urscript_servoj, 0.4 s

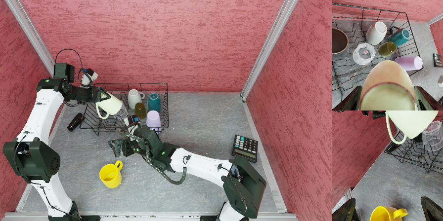R joints 57 93 65 6 -2 32, 273 120 221, 47 79 -38, 60 -61 -51, 99. L joints 2 109 114 -62 35 0, 464 223 266, 46 -55 -70, -27 -84 47, 74. Camera -107 -58 879, 63 -1 -78, 0 -100 1
servoj([0.9923, 1.6187, 1.1330, 0.1103, -0.0354, 0.5663]) # right
rq_move(1) # right
servoj([0.0304, 1.8938, 1.9919, -1.0888, 0.6066, -0.0029]) # left
rq_move(64) # left

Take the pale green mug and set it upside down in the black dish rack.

servoj([1.2316, 1.8026, 1.3812, -0.2910, 0.3940, 0.6310]) # right
servoj([0.0208, 2.0695, 2.3263, -1.4015, 0.3664, 0.2575]) # left
rq_move(170) # left
